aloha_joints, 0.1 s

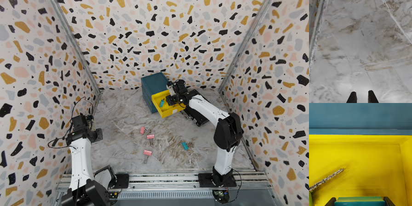R joints 28 111 98 -35 2 3, 467 -61 202, 60 28 -75, 42 -91 0, 49. L joints 26 57 48 -56 5 11, 214 398 163, 44 12 -89, 26 -97 0, 11. Camera -123 51 877, 64 0 -77, -1 -100 -1
[0.462, 0.987, 0.844, -0.969, 0.082, 0.184, 0.13, 0.489, 1.944, 1.703, -0.612, 0.031, 0.049, 0.55]

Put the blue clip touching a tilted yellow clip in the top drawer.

[0.462, 0.987, 0.844, -0.969, 0.082, 0.184, 0.12, 0.489, 1.948, 1.705, -0.621, 0.032, 0.049, 0.39]
